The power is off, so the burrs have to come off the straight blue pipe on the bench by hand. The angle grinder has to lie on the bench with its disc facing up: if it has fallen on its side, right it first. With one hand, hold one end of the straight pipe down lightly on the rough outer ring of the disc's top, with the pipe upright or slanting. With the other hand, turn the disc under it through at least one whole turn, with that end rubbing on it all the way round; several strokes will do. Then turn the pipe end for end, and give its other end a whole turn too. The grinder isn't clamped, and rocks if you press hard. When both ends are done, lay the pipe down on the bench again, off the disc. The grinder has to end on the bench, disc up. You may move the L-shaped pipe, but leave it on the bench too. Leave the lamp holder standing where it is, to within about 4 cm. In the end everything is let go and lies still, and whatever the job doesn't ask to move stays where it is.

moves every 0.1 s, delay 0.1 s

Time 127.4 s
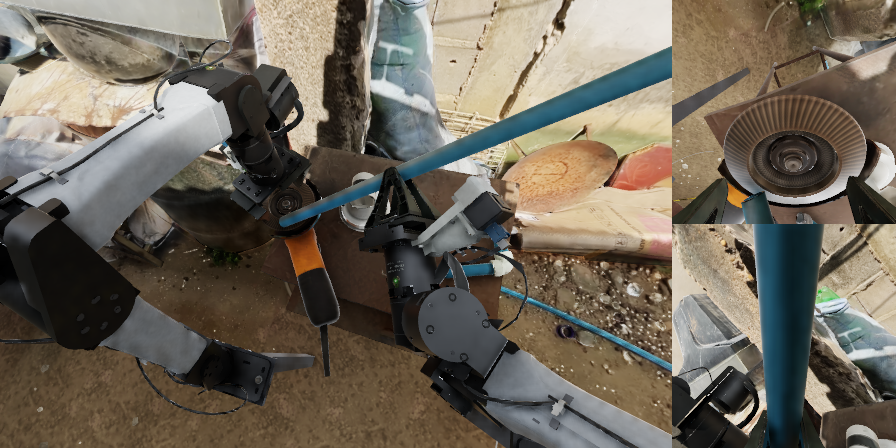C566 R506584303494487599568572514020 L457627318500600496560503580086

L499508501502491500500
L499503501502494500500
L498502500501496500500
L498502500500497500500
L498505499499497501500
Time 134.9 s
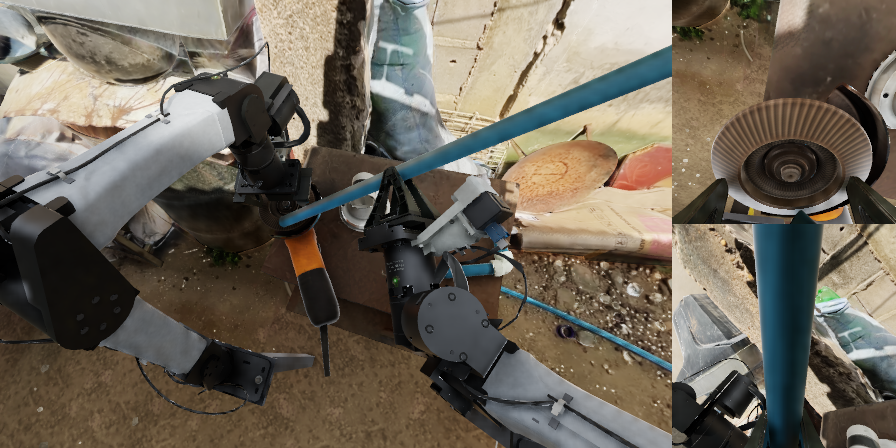C566 R506584303494487599568572514020 L456630317498600494600502495086

L504478511507477498500
L502484509506453498500
L502485507505433499500
L502485507505423499500
L502485507506425499500
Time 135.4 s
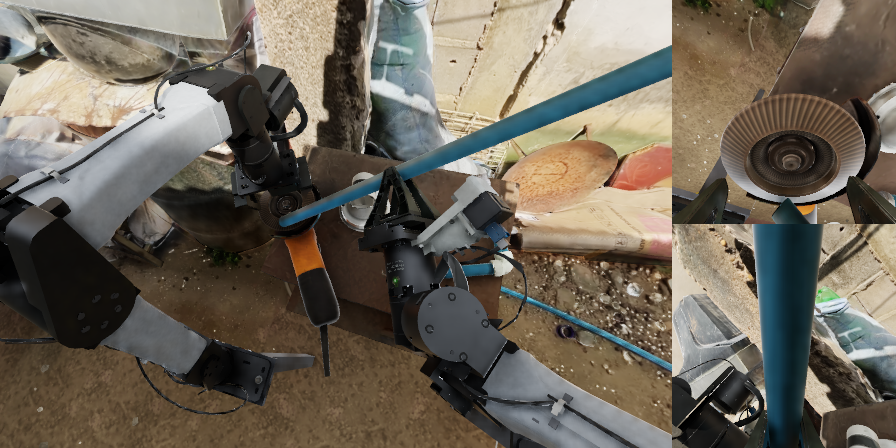C566 R506584303494487599568572514020 L456627317498600494594503533086

L502485508506430499500
L502493508506451499500
L502499508506470498500
L501504506505484499500
L499506501502491500500
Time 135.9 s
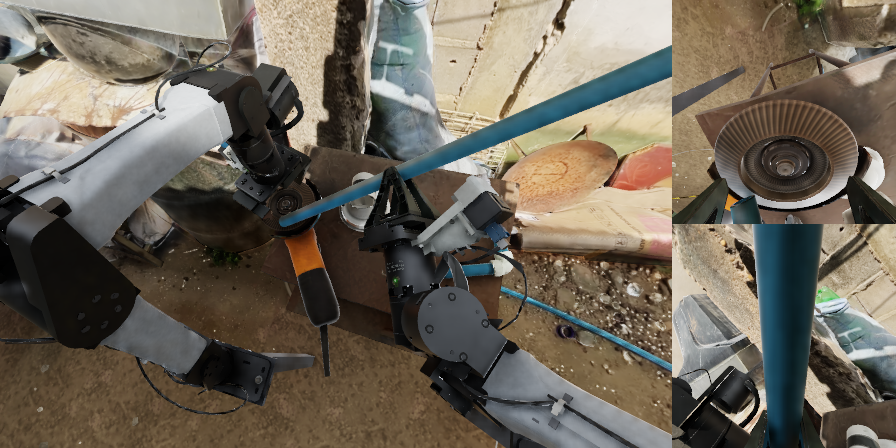C566 R506584303494487599568572514020 L457628319501600497556502582086

L499501501502494500500
L499500501501496500500
L498502499500497500500
L498505499
L497508498499497501500
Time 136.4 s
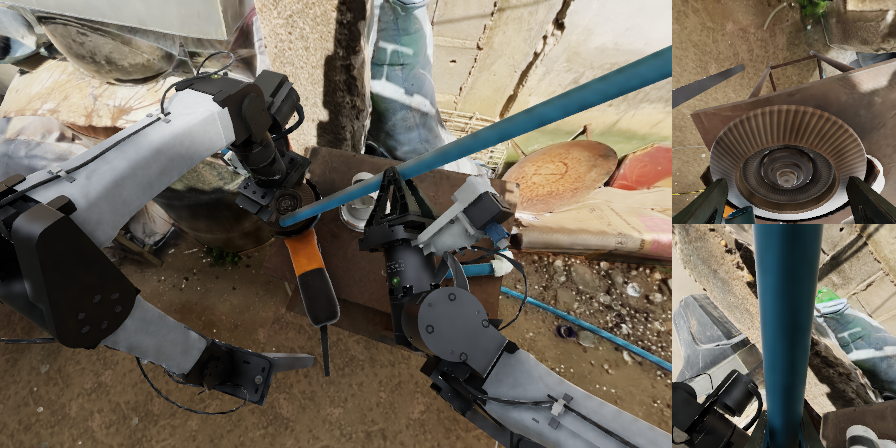C566 R506584303494487599568572514020 L457630318501600497553502585086

L497510496498497502500
L497510496497497502500
L497510496497497502500
L497510497497498502500
L497510496497498502500
L497510497497498502500
L497510497497498502500
L497510497497498502500
L497510497497498502500
L497510497497498502500
L497510497497498502500
L497510497497498502500
L497510497497498502500
L497510497497498502500
L497510496497498502500
L497510496497521502500
L497510497497545501500
L497510496496565501500
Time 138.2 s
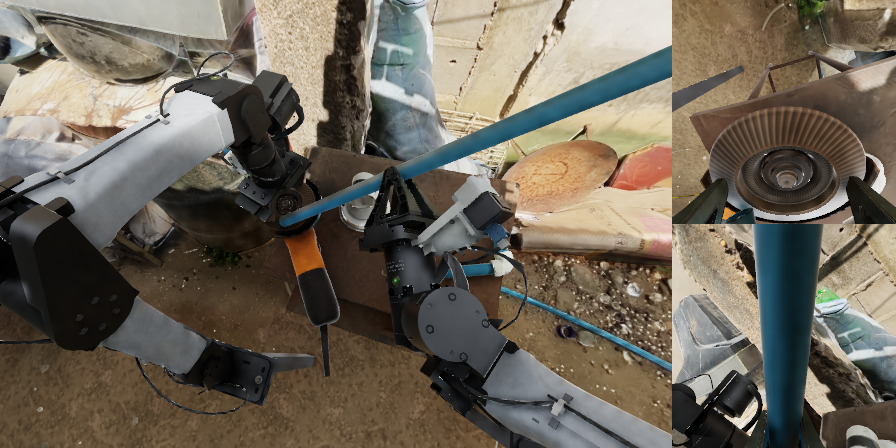C566 R506584303494487599568572514020 L457630319501600498559501580086

L497510495496576501500
L497510495496573501500
L497510495496568501500
L497510495496547501500
L497510495496529502500
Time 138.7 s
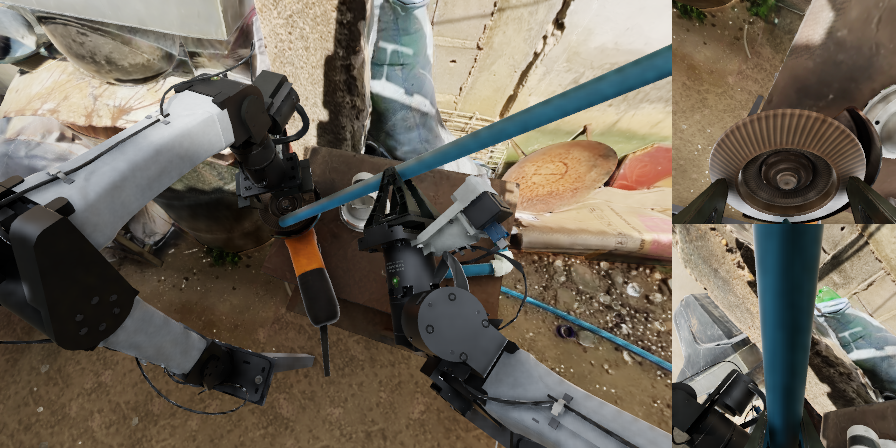C566 R506584303494487599568572514020 L457630319500600498599501513086

L497495497498515501500
L498483499499507501500
L500474502502504500500
L502474508505502498500
L504478511507478498500
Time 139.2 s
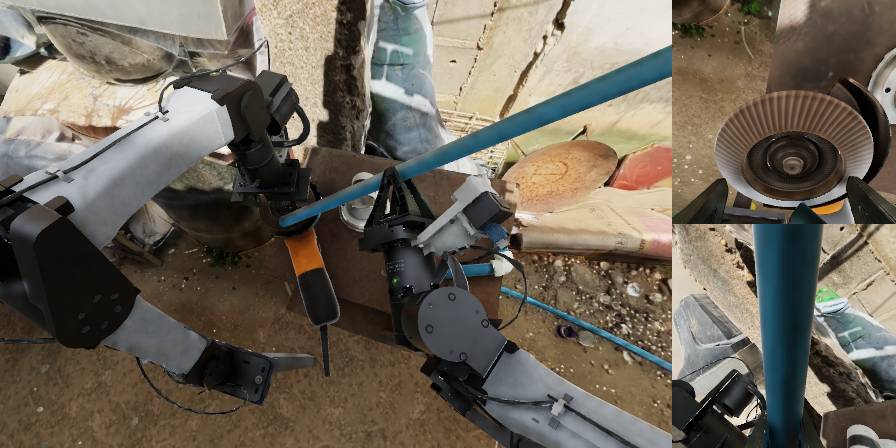C566 R506584303494487599568572514020 L456629317497600494600502494086

L502482508506454498500
L502484508506433499500
L502484508506423499500
L502484508506425499500
L502484508506430499500
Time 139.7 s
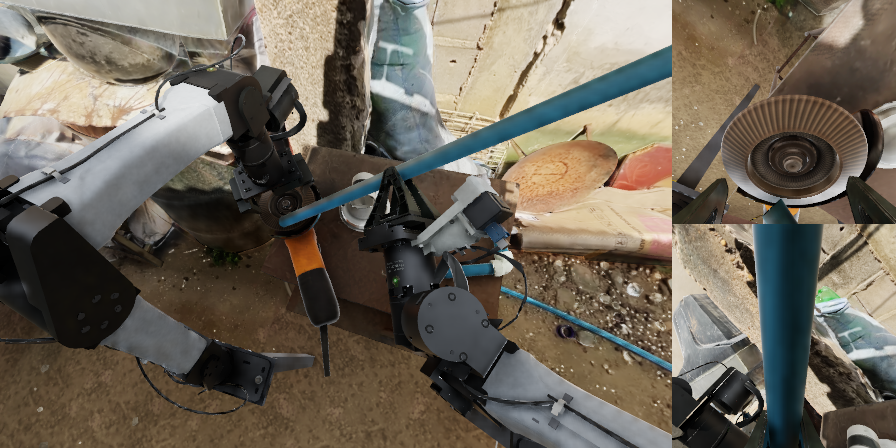C566 R506584303494487599568572514020 L456628317499600494587504549086

L502492508506451498500
L502498507505470498500
L501503506504484499500
L499505501502491499500
L499502501502494499500
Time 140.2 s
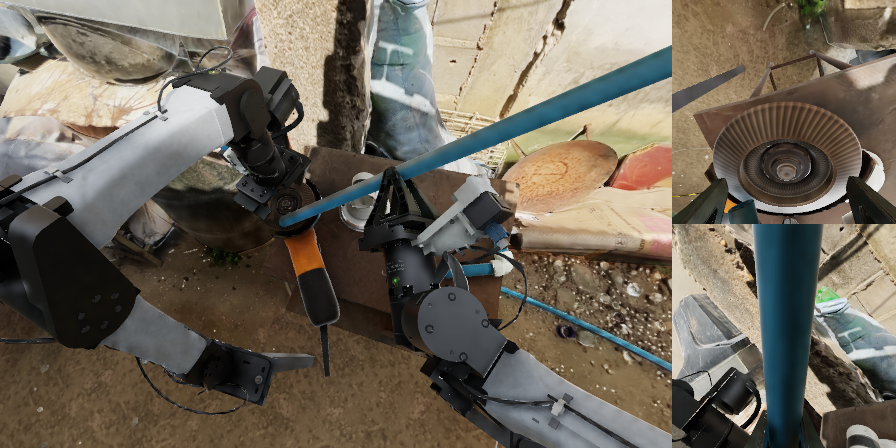C566 R506584303494487599568572514020 L457629319500600497555502584086

L498502500501496500500
L498502499500496500500
L498505498500497501500
L497508497499497501500
L497510496498497502500
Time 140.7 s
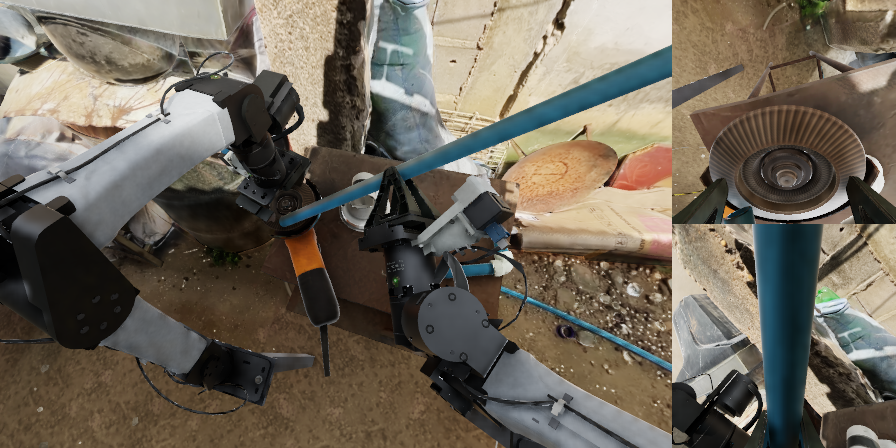C566 R506584303494487599568572514020 L457630319501600497553502585086

L497510496497497502500
L497510496497497502500
L497510496497498502500
L497510496497498502500
L497510496497498502500
L497510496497498502500
L497510496497498502500
L497510496497498502500
L497510496497498502500
L497510496497498502500
L497510496497498502500
L497510496497498502500
L497510496497498502500
L497510496497498502500
L497510496497521502500
L497510496497545501500
L497510496496565501500
L497510495496576501500
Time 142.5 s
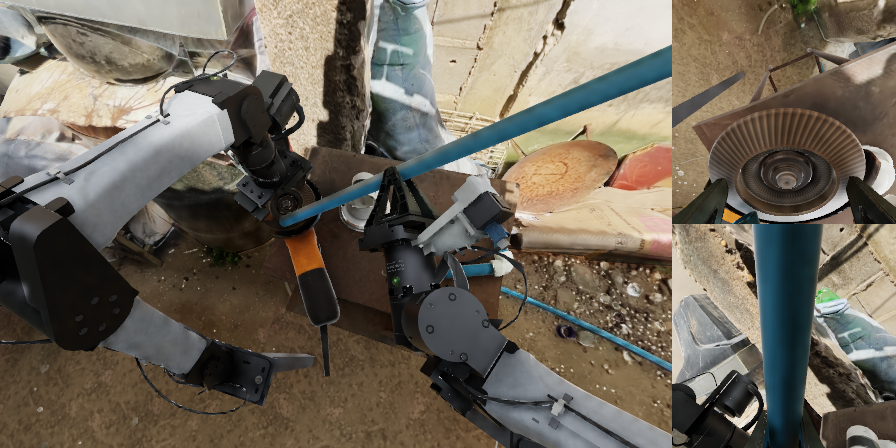C566 R506584303494486599568572514020 L457630319500600498570501572086

L497510495496573501500
L497510495496568501500
L496510495496547502500
L496510495496529502500
L497495497498514501500
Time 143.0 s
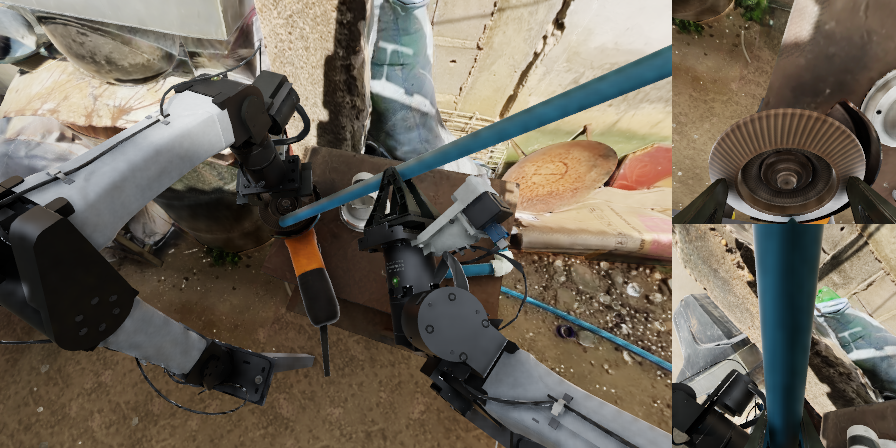C566 R506584303494487599568572514020 L457630319499600498600501503086

L498480499500507500500
L499473502502504500500
R503492498 L494462511505502498500
R505485498 L486455515507501497500
R506481497 L483457515507500497500
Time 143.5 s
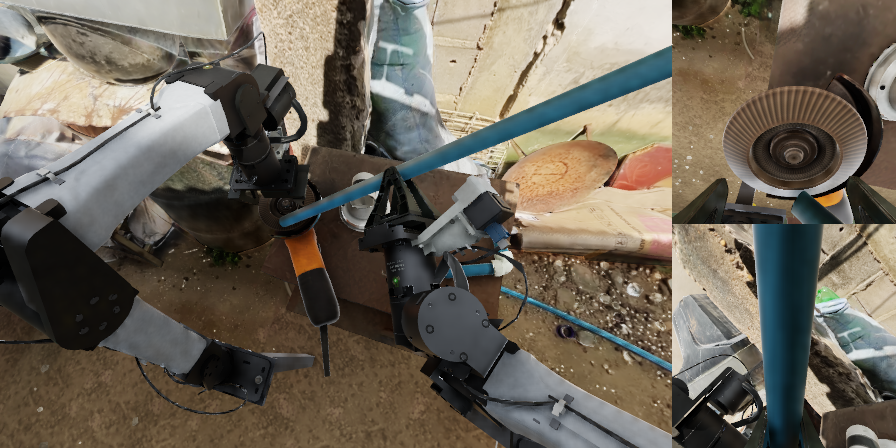C566 R506584303495487599568572513020 L455625317497600494600502494086

R512469494 L478453510511501496500
R517458490502497502490 L473447505515502495500
R521449501498496506490 L466440499520501494500
R522442513496494511490 L464434497524501493500
R513440518497492520490 L470443495521502494500
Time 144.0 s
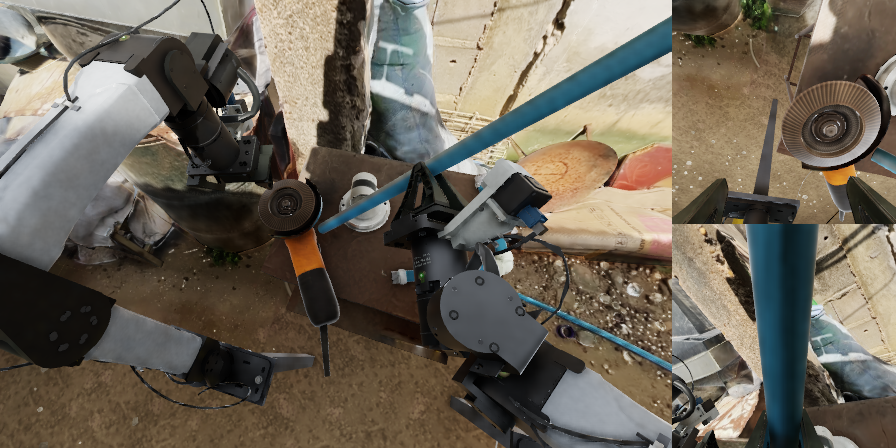C566 R516583304500501600581559499020 L443612319501600503600499497086

R504438514500490527490 L477456494517503496500
R497449511500489527490 L483465495513503496500
R494457511498489526490 L484466494512503495500
R495460510497490525490 L491471494510503496500
R495462510497491524490 L499475496509503496500
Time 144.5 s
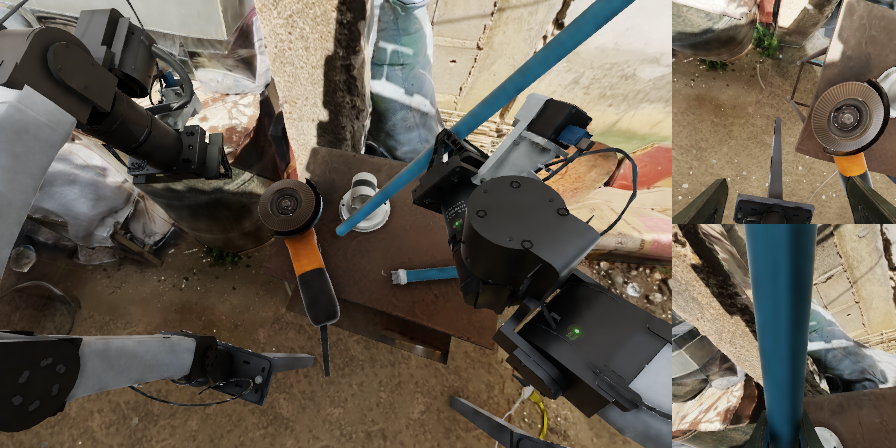C566 R522579312497520598580560490020 L431601317503598518600497498086

R494467510497492523490 L504479498508503497500
R493470511496493522490 L505481499507502497500
R497477513492493521490 L504481498507501497500
R501481514488493520490 L504481498507501497500
R504484514486494520490 L503482499506501497500
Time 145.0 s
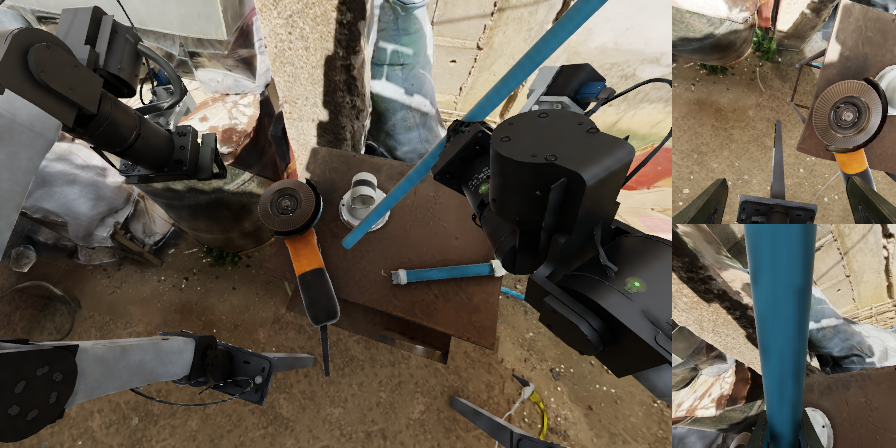C566 R527583316493539592578559481020 L431599316505598520600496496086

R502486512486494520490 L502488500504501498500
R501489511487495519490 L501495501
R502492511487497518490
R501496512487499518490
R501499512487500517490
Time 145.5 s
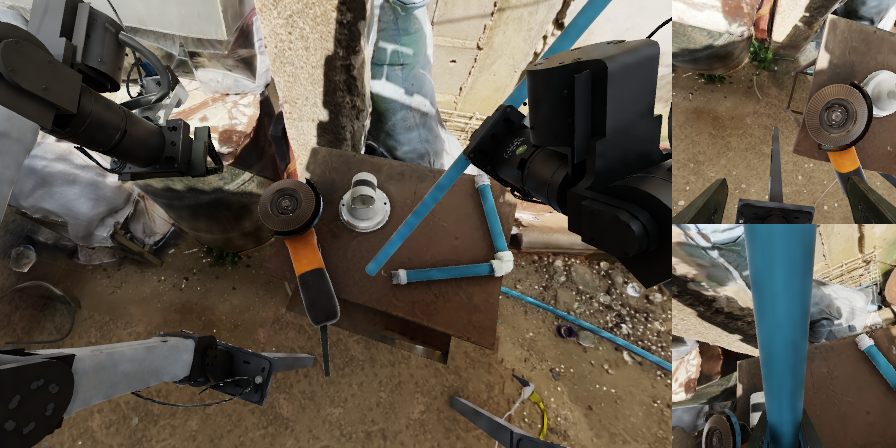C566 R537594319490567573578551464020 L432595316507597525600494494086

R498504512487501516490
R497507512487502515490
R491495512494502515490
R489497512494502514490
R488500512492503513490
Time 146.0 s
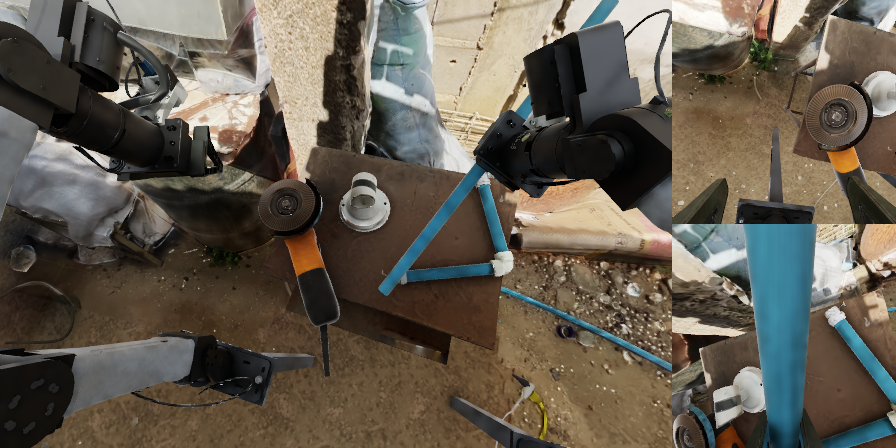C566 R542609320488585551576541450020 L431595316507597525600494494086

R488497513495504513490
R487505515493505513490
R485508514491505513490
R484504515493505512490
R482509516492506512490
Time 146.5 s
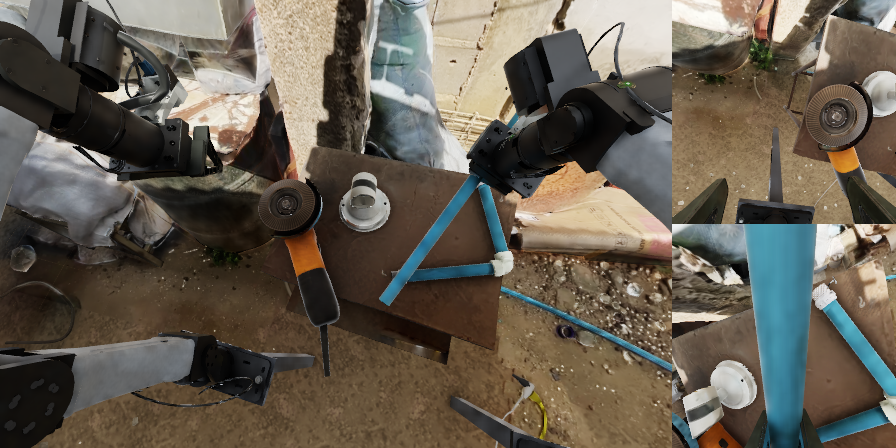C566 R542621320485594532576531443020 L431595316507597525600494494086

R480511517491507512490
R479511518492507512490
R478515521493508511490
R477515523495508510490
R477512525497509509490
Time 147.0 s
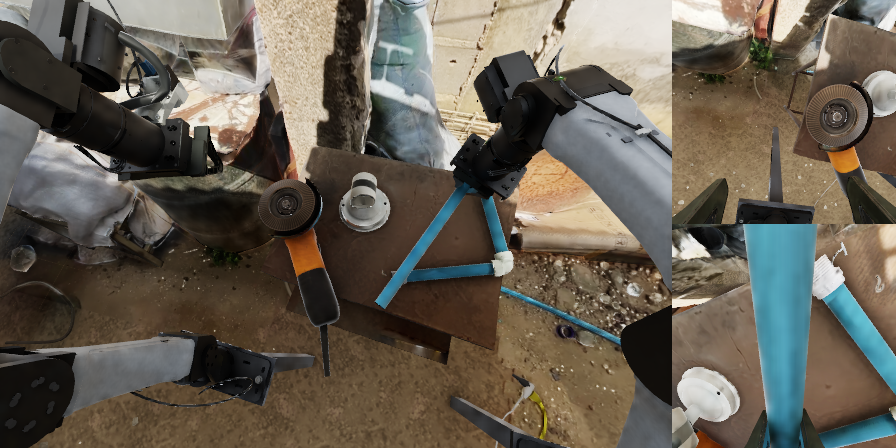C566 R540635322484598512576520438020 L431595316507597525600494494086

R477514526498509508490
R475514528500509508490
R477507524502509508490
R477504522503509508490
R477500522505509508490
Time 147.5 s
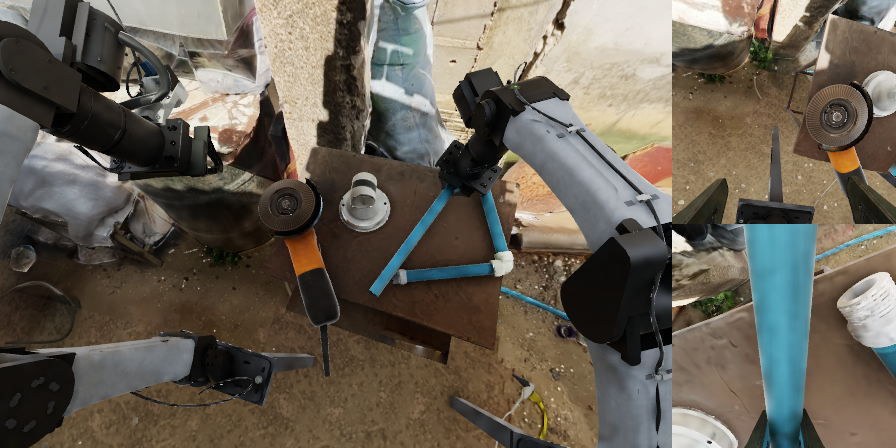C566 R538649328483598505576516437020 L431595316507597525600494494086

R478496520506509507490
R480497516505509506490
R481497513504509506490
R481495512504508506490
R482497510503508505490
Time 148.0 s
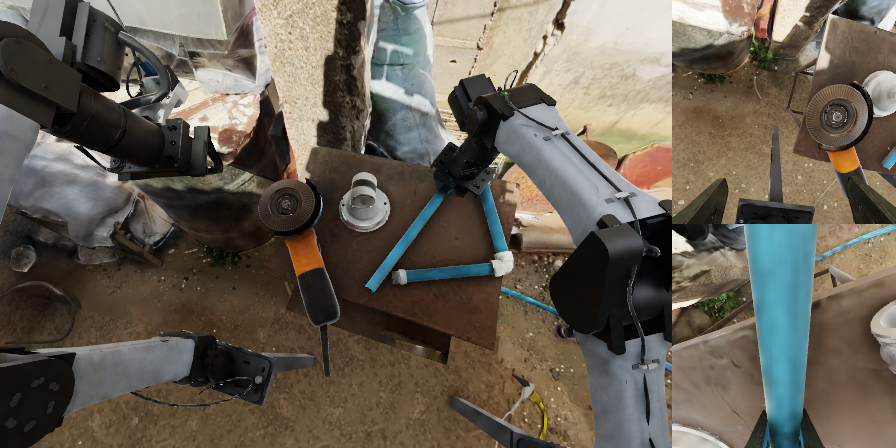C566 R536653331482598506575518436020 L431595316507597525600494494086

R482499508503508505490
R482500508503508505490
R483499506502508505490
R484498504500509505490
R485500503500509504490
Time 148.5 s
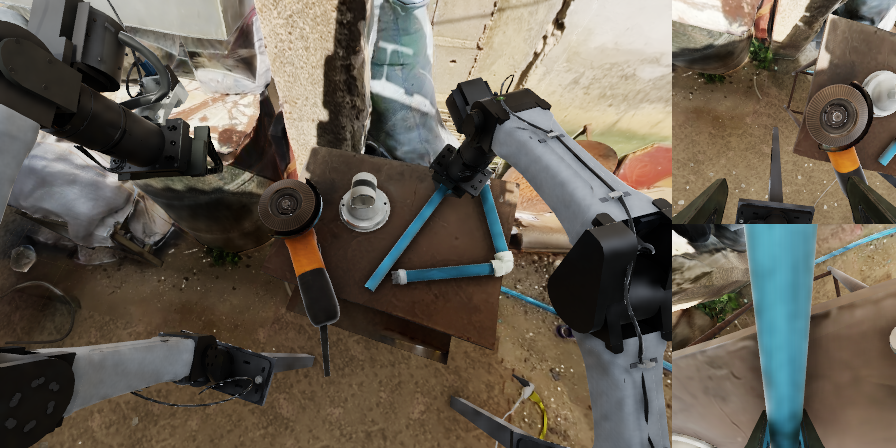C566 R536655332482598507575518437020 L431595316507597525600494494086

R485502502499508504490
R485502502499509504490
R485502502499509504490
R485502502499508504490
R485502502499508504490
R485502502500509504490
R484502502500509504490
R485502501499508504490
R488502499498506504490
R491502499498505503490
R494502500499504503490
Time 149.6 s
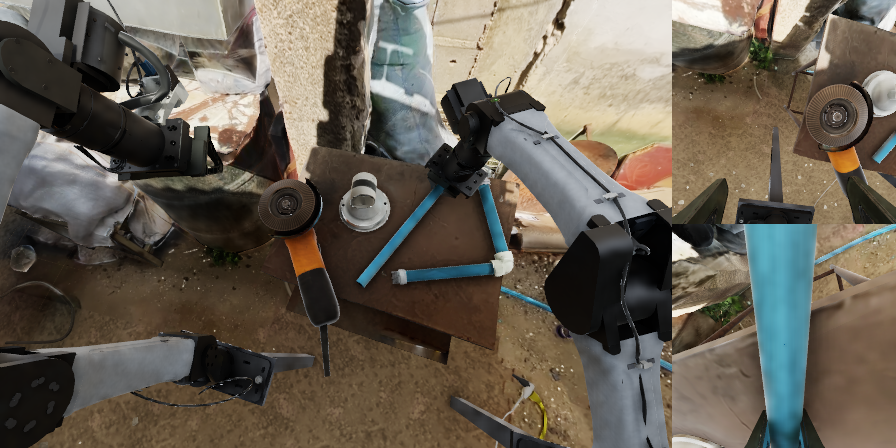C566 R534655332482598508572519433020 L431595316507597525600494494086

R495502500499502502490
R495502499
R495502499
R496502499
R496502499
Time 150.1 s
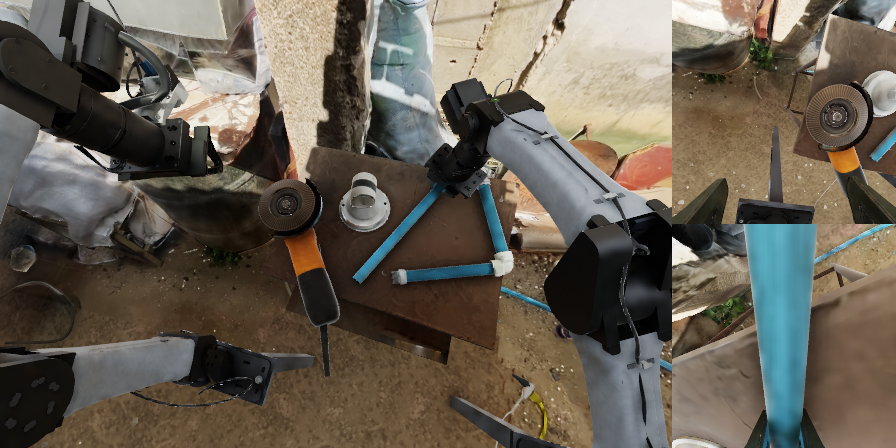C566 R534655332481598508570519431020 L431595316507597525600494494086

R496502500
R496502499
R498502500
R499502500
R500502500
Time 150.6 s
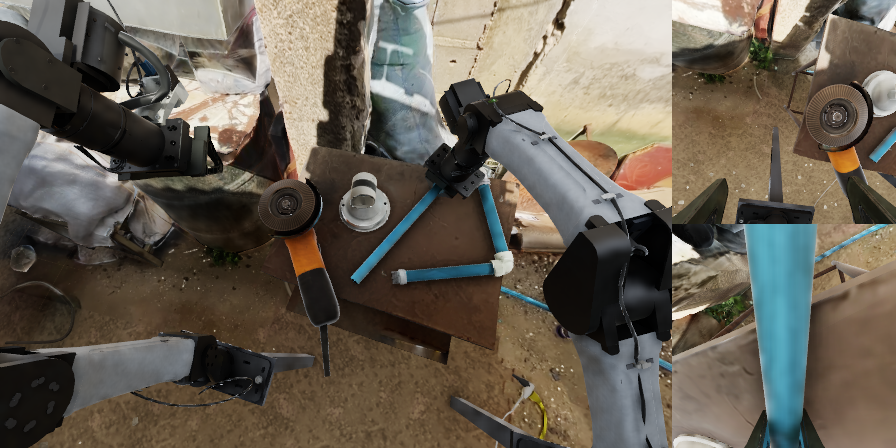C566 R533655332480598508570520431020 L431595316507597525600494494086

R500502500
R500502500
R500502500
hold
R500502499
R500502499
R500502499
R501501499500500500527
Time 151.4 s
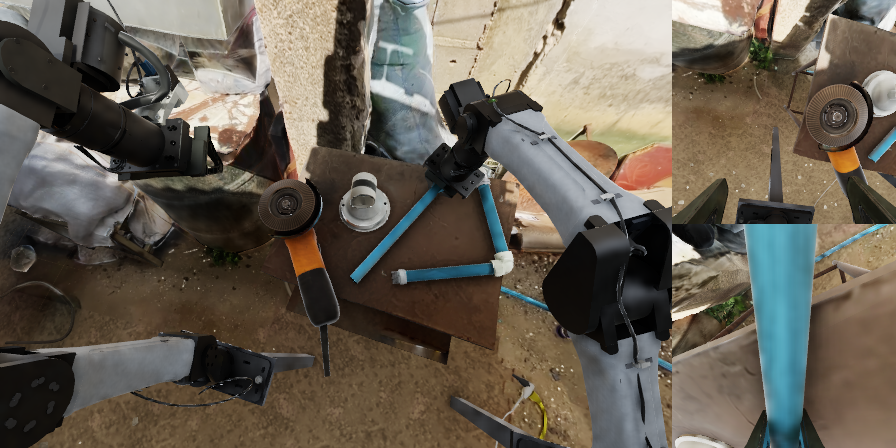C566 R533655333480598508569520431020 L431595316507597525600494494086

R500499499500500500527
R501500498499500500521
R508502495497501497500
R509493495498501497500
R510485495498501497500
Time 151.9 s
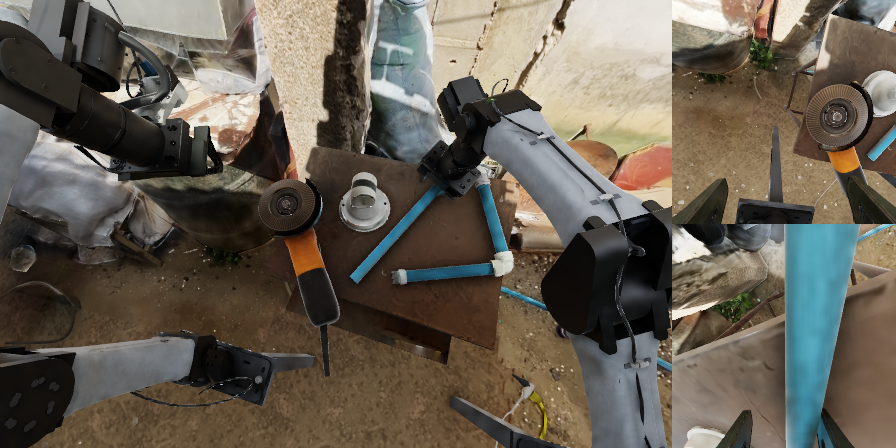C566 R530654334477597510569524432045 L431595316507597525600494494086

R512469494500501497500
R512452497504501498500
R514431497510501499500
R515410496515501500500
R514415498516501500500
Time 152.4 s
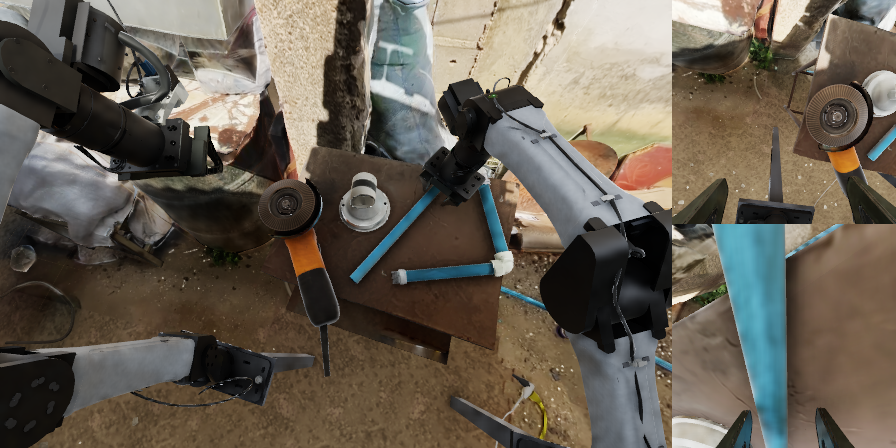C566 R531651327478598501570516430046 L431595316507597525600494494086

R513430502514501500500
R523438489512501500500
R532437476512501500500
R529437480512501500500
R537426480517502501500
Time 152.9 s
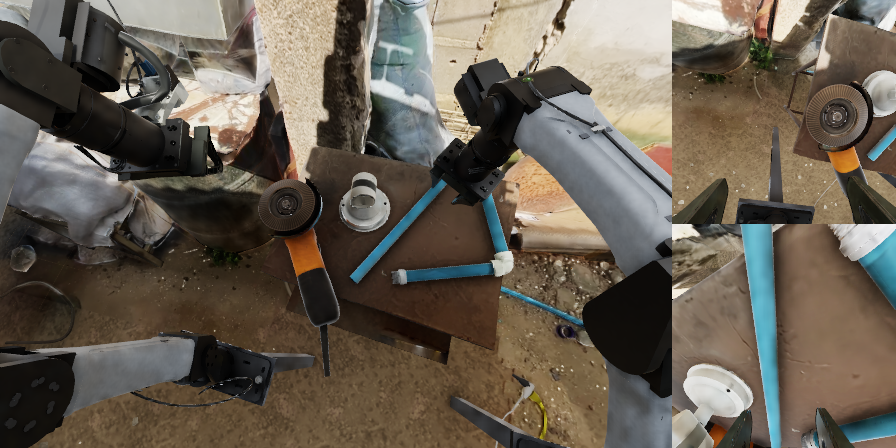C566 R533636321476597505570521432046 L431595316507597525600494494086

R545431472517502500500
R540447475513502499500
R541444474515501499500
R543444467515501500500
R550440457515501500500
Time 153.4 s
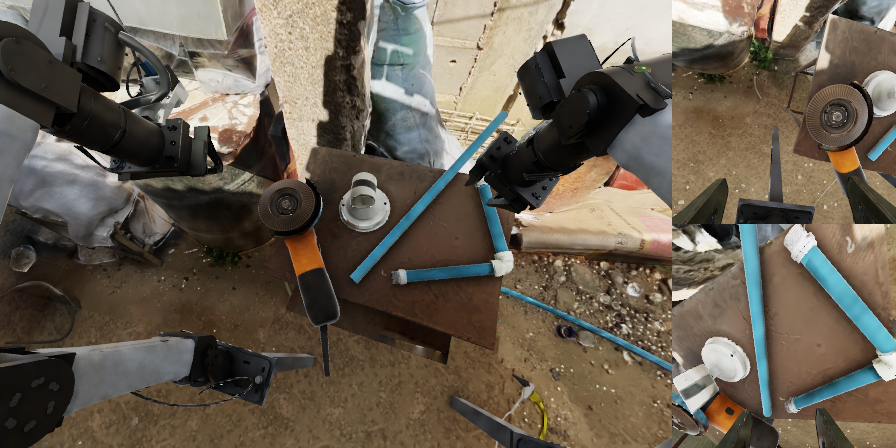C566 R543621310473595515568530433046 L431595316507597525600494494086

R540446471515501500500
R538447468515500499500
R527465475510500498500
R522474482508500498500
R515478490508500497500
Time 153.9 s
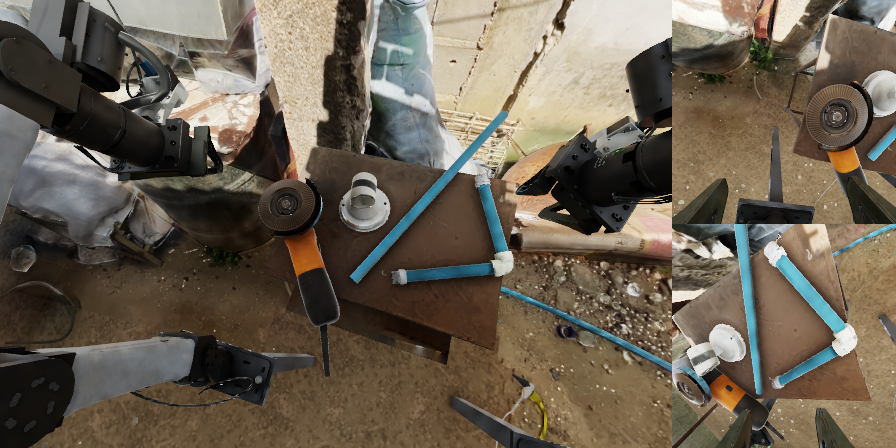C566 R554608300470592524567538436046 L431595316507597525600494494086

R513481491507501497500
R514481492507502497500
R514480492507502497500
R512480494507502497500
R508485495505501497500
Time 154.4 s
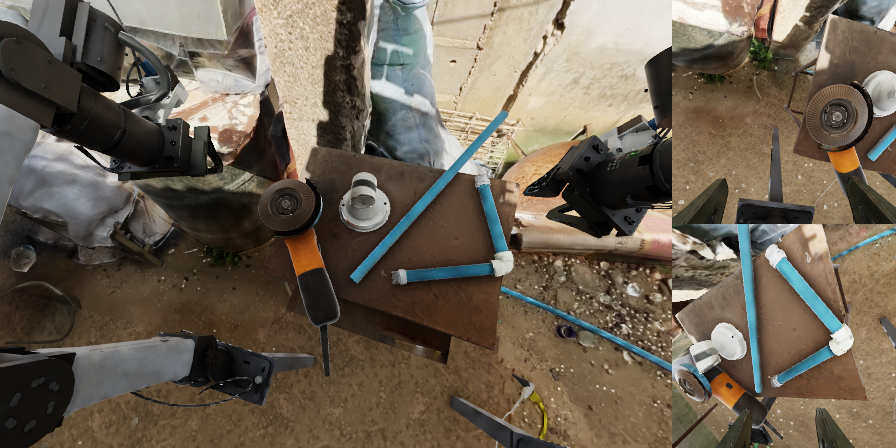C566 R556605299470592527567540438046 L431595316507597525600494494086

R505492497503501498500
R504499499
R502502500
R501501500
hold
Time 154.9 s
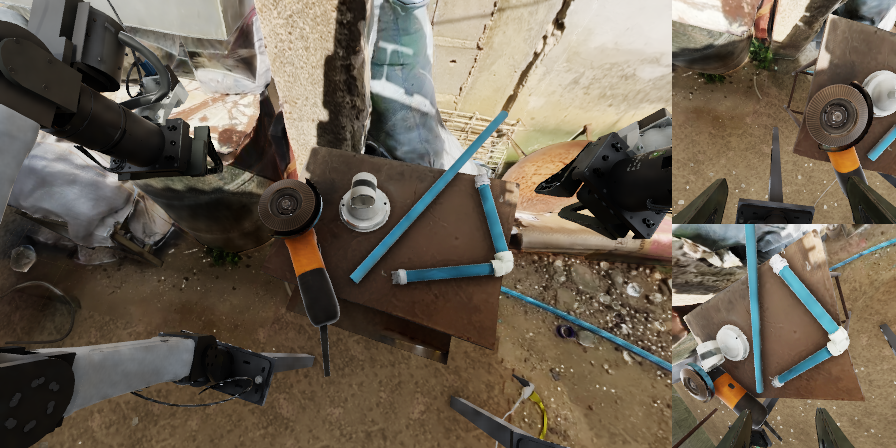C566 R557603298472591530567541439046 L431595316507597525600494494086

hold
hold
hold
hold
hold
